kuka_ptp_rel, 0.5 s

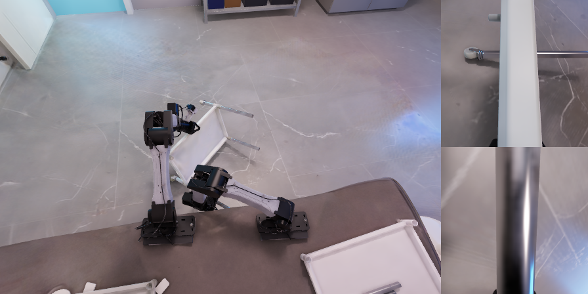R joints 67 166 80 -13 29 8, 199 48 99, 40 -30 -87, 77 -40 49, 18. L joints 1 151 99 -10 38 23, 548 129 302, 38 -61 -70, -60 -74 31, 24. Camera -200 37 1266, 54 -3 -84, -5 -100 0

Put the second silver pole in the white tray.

R: PTP_REL {A1 -0.03, A2 0.07, A3 0.32, A4 -0.34, A5 0.10, A6 0.06}
R: GRIP(0.0)
L: GRIP(0.0)
